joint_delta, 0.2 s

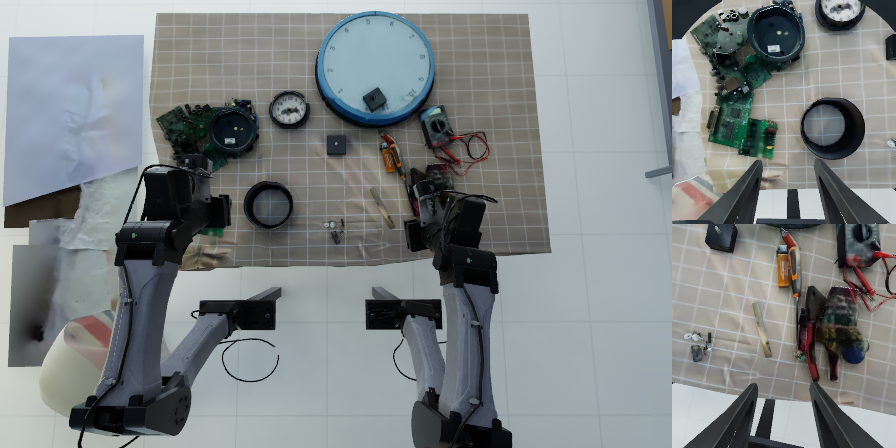R joints -10 61 50 -55 -8 -21, 243 -242 132, 40 9 -91, 22 -98 0, 57. L joints 0 71 62 -57 0 2, 284 234 163, 40 1 -92, -3 -100 -2, 57. Camera 161 -44 823, 11 0 -99, 0 -100 0

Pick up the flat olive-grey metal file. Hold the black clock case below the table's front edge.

R514480435578465470491 L477505459568481471491
